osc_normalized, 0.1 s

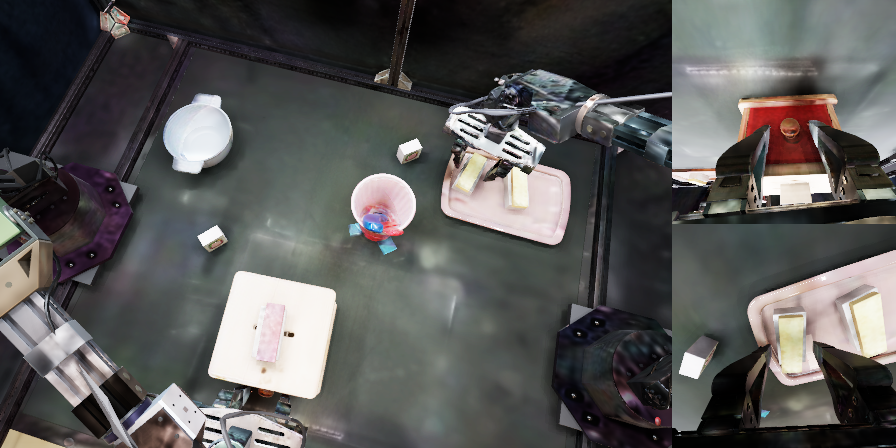R 277 -184 40, -1 -1 -100, -26 -96 2, 45. L -172 43 68, 34 0 -94, -8 100 -2, 42. Camera -116 -45 723, 32 9 -94, 27 -96 0

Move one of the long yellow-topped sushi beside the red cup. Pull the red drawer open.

[0.000, 0.000, 0.000, 0.000, 0.000, 0.000, -0.44, 0.000, 0.000, 0.000, 0.000, 0.000, 0.000, -0.38]
